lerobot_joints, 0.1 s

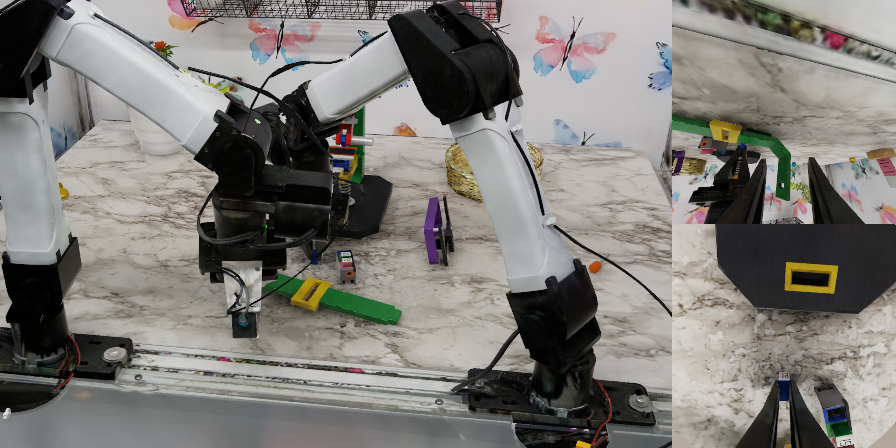R joints 53 122 85 -46 12 55, 273 16 19, 24 0 -97, -2 -100 0, 10. L joints -85 92 55 -58 -29 81, 109 78 67, 48 13 -87, -24 97 1, 38. Camera -722 -154 617, 87 12 -48, 14 -99 0
{"right_j1.pos": 52.7, "right_j2.pos": 121.7, "right_j3.pos": 85.2, "right_j4.pos": -46.1, "right_j5.pos": 11.9, "right_j6.pos": 54.6, "right_grip.pos": 11, "left_j1.pos": -84.7, "left_j2.pos": 91.6, "left_j3.pos": 54.5, "left_j4.pos": -58.2, "left_j5.pos": -29.0, "left_j6.pos": 80.6, "left_grip.pos": 41}

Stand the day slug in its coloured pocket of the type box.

{"right_j1.pos": 52.7, "right_j2.pos": 121.7, "right_j3.pos": 85.2, "right_j4.pos": -46.0, "right_j5.pos": 11.9, "right_j6.pos": 54.6, "right_grip.pos": 37, "left_j1.pos": -84.7, "left_j2.pos": 91.6, "left_j3.pos": 54.5, "left_j4.pos": -58.2, "left_j5.pos": -29.0, "left_j6.pos": 80.6, "left_grip.pos": 41}
